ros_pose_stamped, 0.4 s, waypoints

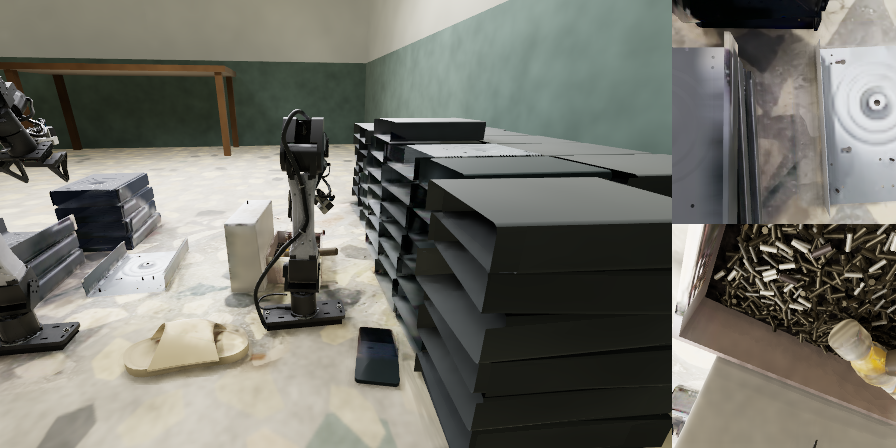R 309 -296 166, 5 44 -90, -94 -29 -19, 20. L 271 347 320, 47 -1 -88, -3 -100 0, 92. Camera -682 -289 514, 92 -14 -36, -15 -99 0
right_pose: {position: {x: 0.3088, y: -0.2962, z: 0.1660}, orientation: {x: -0.794, y: 0.563, z: 0.112, w: 0.199}}
right_gripper: {position: 0.0195}
left_pose: {position: {x: 0.2713, y: 0.3472, z: 0.3199}, orientation: {x: 0.970, y: -0.012, z: 0.241, w: 0.004}}
left_gripper: {position: 0.0918}

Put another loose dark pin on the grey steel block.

right_pose: {position: {x: 0.3247, y: -0.2953, z: 0.1451}, orientation: {x: -0.962, y: 0.253, z: 0.045, w: 0.092}}
right_gripper: {position: 0.0197}
left_pose: {position: {x: 0.2714, y: 0.3472, z: 0.3201}, orientation: {x: 0.970, y: -0.012, z: 0.241, w: 0.004}}
